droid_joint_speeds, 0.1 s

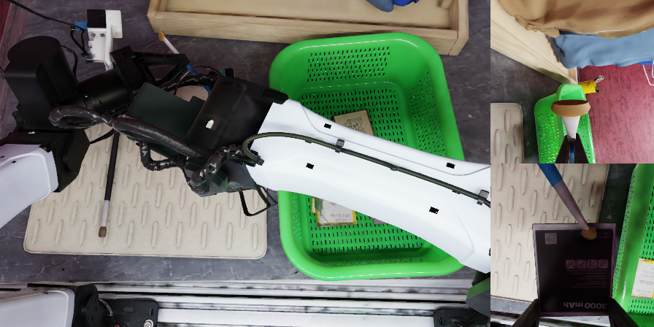R joints 66 117 109 -73 11 55, 207 72 137, 26 3 -97, 17 -99 1, 62. L joints -2 81 33 28 51 -58, 353 162 173, 57 -80 -21, -12 -33 93, 5. Camera 7 11 705, 34 9 -94, 3 -100 -8

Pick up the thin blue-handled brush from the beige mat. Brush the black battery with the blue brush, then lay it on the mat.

[0.00, 0.15, 0.24, -0.15, 0.02, 0.20, 0.47, 0.49, -0.12, 0.12, -0.33, 0.00, 0.03, 1.00]
